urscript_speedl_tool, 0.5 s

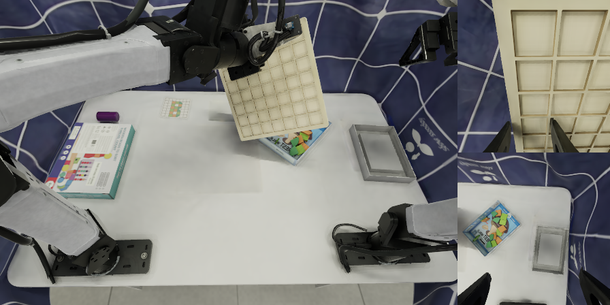R 392 267 400, -4 89 46, 100 1 7, 92. L 66 290 464, 51 44 74, 32 71 -63, 39. Camera 571, 2 83 56, 100 -3 0

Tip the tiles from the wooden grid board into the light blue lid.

speedl(in_tool([0.000, 0.000, 0.000, 0.00, 0.00, 0.00]), a=5) # right
rq_move(0) # right
speedl(in_tool([-0.061, 0.017, -0.025, -0.28, -0.19, 0.04]), a=5) # left
rq_move(255) # left
